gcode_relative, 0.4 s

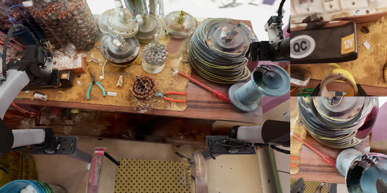R 276 -443 308, 44 0 -90, 0 -100 0, 93. L 274 398 111, 31 1 -95, 2 -100 0, 44. Camera -149 -19 909, 40 0 -92, 0 -100 -1

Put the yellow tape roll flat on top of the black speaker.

T2 G91 G1 X33.6 Y23.1 Z-2.4 A-0.5 B1.6 C0.2 S0.0
